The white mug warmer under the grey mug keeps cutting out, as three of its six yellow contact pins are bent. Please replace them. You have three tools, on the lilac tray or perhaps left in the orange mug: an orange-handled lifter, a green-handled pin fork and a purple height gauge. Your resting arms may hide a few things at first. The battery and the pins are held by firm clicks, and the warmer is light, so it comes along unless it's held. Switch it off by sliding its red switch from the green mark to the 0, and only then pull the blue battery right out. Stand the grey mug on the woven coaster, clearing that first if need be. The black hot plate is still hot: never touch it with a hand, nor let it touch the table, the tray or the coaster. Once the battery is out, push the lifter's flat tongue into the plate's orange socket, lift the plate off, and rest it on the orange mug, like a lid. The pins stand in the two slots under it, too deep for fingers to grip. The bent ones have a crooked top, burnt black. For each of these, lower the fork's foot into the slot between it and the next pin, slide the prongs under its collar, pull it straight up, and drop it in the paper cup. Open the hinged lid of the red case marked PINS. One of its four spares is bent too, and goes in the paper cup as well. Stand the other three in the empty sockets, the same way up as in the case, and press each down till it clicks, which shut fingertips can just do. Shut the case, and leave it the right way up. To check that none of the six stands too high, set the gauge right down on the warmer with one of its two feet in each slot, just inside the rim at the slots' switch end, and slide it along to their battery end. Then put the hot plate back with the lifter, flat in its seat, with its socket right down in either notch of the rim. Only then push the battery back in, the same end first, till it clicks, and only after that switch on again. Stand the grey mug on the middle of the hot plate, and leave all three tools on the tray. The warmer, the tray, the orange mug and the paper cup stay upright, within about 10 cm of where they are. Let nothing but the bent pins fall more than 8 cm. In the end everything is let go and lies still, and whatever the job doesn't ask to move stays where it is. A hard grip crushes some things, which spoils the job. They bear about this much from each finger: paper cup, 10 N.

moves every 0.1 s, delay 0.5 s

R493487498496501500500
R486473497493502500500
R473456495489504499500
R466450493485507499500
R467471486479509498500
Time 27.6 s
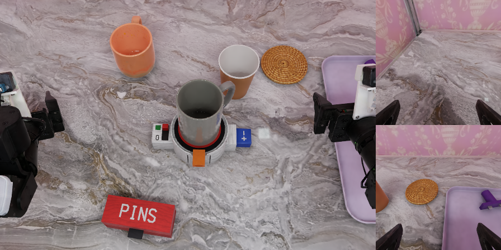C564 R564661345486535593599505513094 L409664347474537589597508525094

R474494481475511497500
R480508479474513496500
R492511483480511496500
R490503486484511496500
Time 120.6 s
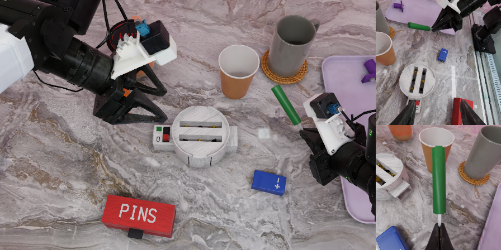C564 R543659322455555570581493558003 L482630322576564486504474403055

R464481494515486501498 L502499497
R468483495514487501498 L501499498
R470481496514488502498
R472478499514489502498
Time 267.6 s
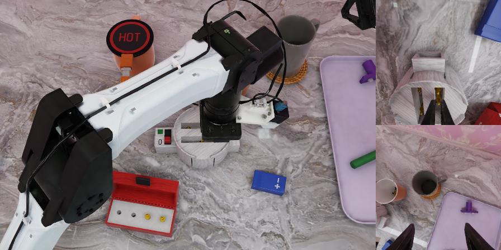C564 R563619360481582553594501533064 L504666327498600497503497400008

L500500500500500500492
L500500500500500500492
hold
hold
hold
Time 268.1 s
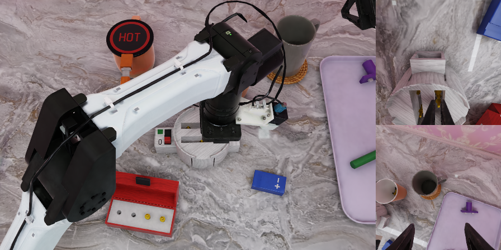C564 R563619360481582553594501533064 L504667327497600496504496400008

L500502500
L499504500
L499504500
L499504500
L499504500
L498504499
L498503500
L499502500
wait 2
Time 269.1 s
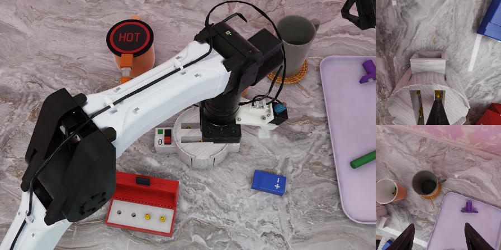C564 R563619360481582553594501533064 L504667327497600496504496400000

hold
hold
hold
L499501500
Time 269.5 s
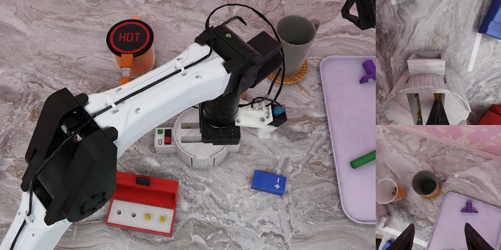C564 R563619360481582553594501533064 L504668327496600496504496400000

L498503500501501499500
L498505500
L498504501502502499500
L499502502
L498502501
L498502501
L498502501
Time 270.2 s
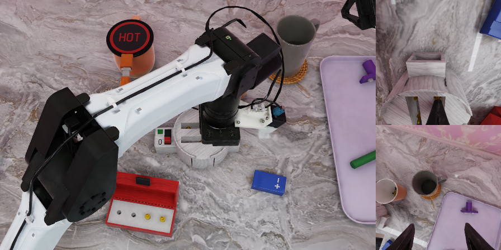C564 R563619360481582553594501533064 L504669327496600496504496400000

L497507500499501501500
L496512498498501502500
L495517497497501503500
L493522495496501504500
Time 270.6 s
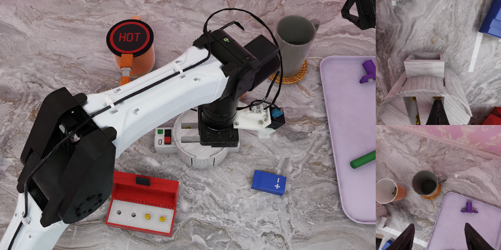C564 R563619360481582553594501533064 L504670326497600496503497400000

L492527494495501505500
L492530494494501506500
L491533493494501507500
L490538491492501508500
L488543489491501509500
L487548488490501510500
